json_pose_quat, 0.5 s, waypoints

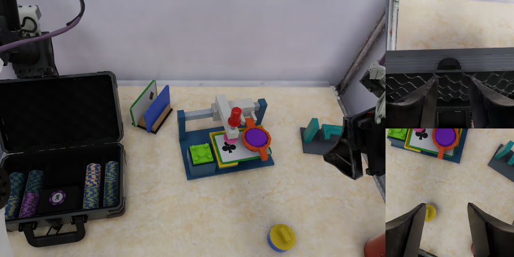R 267 -273 321, 71 32 -63, 42 -91 1, 52. L 556 371 242, 70 8 -71, 13 -99 1, 37. Camera 8 5 719, 61 -2 -79, -1 -100 2
{"right": {"position": [0.267, -0.273, 0.321], "rotation": [0.086, -0.881, -0.195, -0.422], "gripper": 0.052}, "left": {"position": [0.556, 0.371, 0.242], "rotation": [0.021, -0.923, -0.060, -0.380], "gripper": 0.037}}

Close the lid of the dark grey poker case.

{"right": {"rotation": [0.087, -0.881, -0.195, -0.421], "gripper": 0.051}, "left": {"position": [0.572, 0.379, 0.263], "rotation": [0.031, -0.901, -0.065, -0.427], "gripper": 0.036}}
